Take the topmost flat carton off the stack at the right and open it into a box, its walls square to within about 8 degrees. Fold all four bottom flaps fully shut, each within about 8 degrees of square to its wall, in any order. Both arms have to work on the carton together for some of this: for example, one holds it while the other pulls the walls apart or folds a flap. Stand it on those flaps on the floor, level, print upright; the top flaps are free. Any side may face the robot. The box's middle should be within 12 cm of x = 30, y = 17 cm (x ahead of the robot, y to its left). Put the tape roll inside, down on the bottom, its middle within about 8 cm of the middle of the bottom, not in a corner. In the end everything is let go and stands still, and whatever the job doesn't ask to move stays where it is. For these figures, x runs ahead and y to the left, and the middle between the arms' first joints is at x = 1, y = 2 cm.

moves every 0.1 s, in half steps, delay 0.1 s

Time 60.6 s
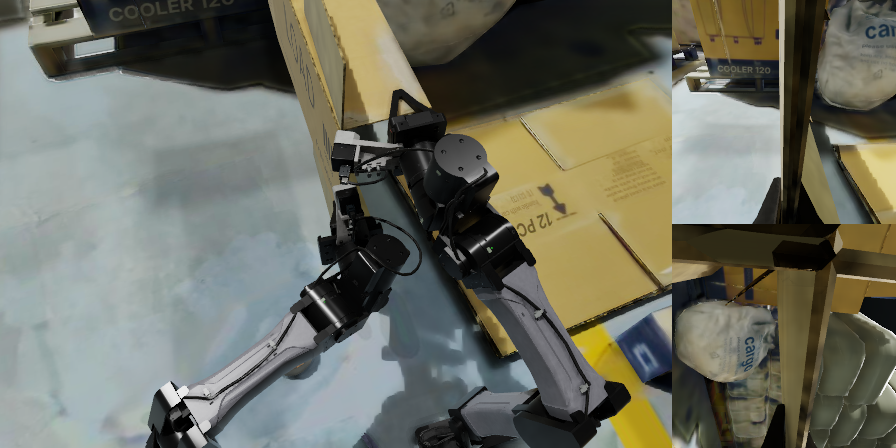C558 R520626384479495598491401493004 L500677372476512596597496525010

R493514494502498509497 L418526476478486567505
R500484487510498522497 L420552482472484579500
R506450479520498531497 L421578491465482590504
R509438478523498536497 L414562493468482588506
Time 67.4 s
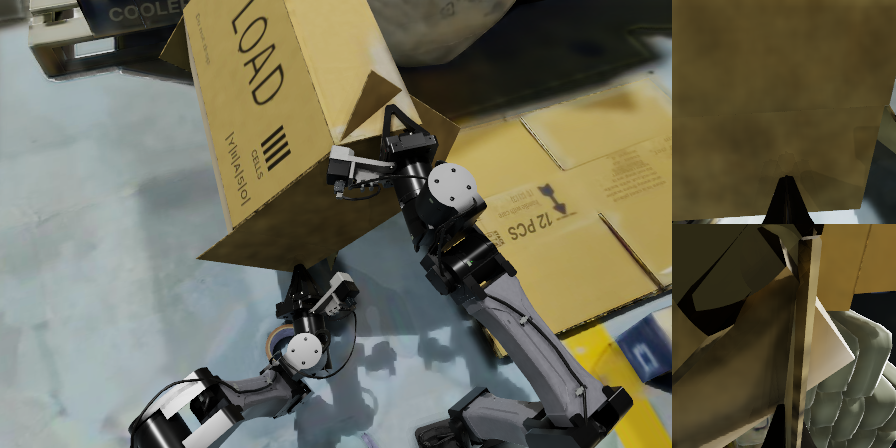C558 R518632384478484596500401484004 L483717362482487598564573522000

R504472493510500507497 L496458563530526496500
R504472495510500507497 L502448565528526498500
R504472495510500507497 L508444563528526498500
R504474495510500507497 L512444558525524499500
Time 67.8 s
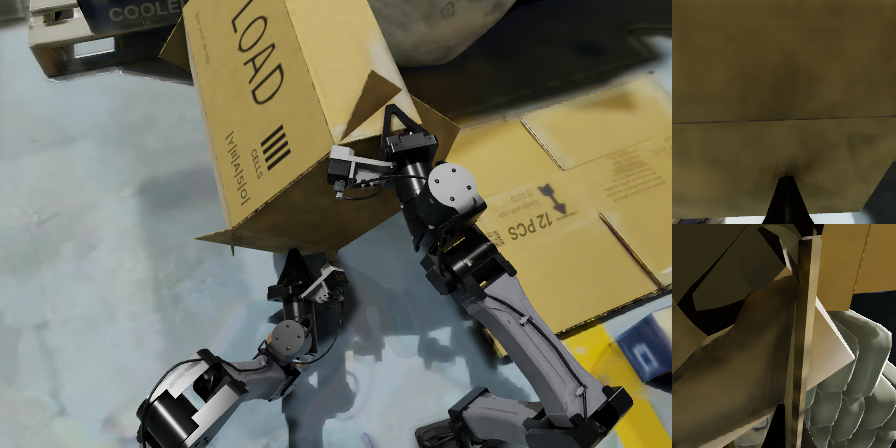C558 R518632384478484596500401484004 L480717372490479597566572523000

R504476495508500507497 L513448554523524500500
R504476495508500507497 L514450550520522502500
R504478495508500507497 L513454548518520501500
R504478495508500507497 L513456548518518501500
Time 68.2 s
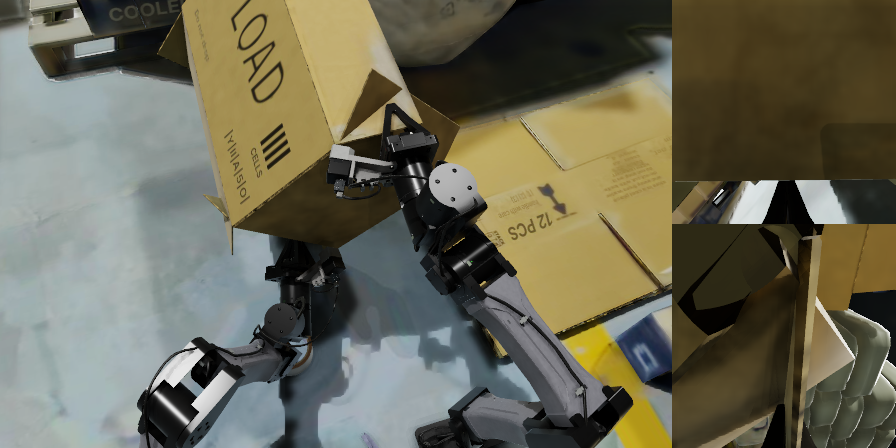C558 R518631384478483596501401483004 L480712380497470595568570524000

R504478495508500507497 L513460548516518503500
R504478495508500507497 L510470536512514503500
R504478495508500507497 L510480524507512504500
R504478495507500506497 L508494486498504501500
